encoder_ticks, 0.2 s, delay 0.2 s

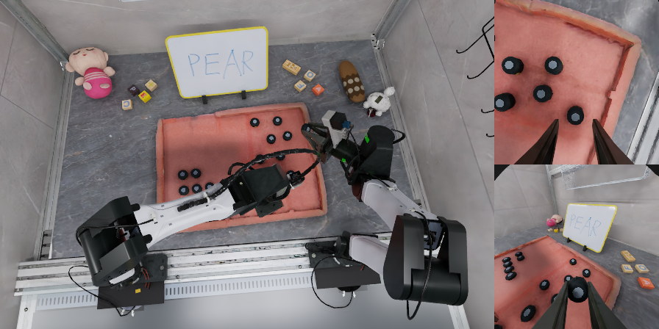R joints -10 77 22 35 -55 -14, 329 -219 151, 67 71 -20, 72 -69 -4, 28. L joints -67 111 75 -31 1 3, 172 -109 54, 13 -39 -91, -94 -33 0, 49. Camera 26 -27 827, 30 -2 -95, -8 -100 0
1933,2923,2297,2449,1421,1883,28,1282,3308,2904,1695,2056,2086,49

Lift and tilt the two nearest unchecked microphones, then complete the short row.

1932,2918,2304,2451,1420,1881,17,1285,3316,2906,1693,2055,2087,47
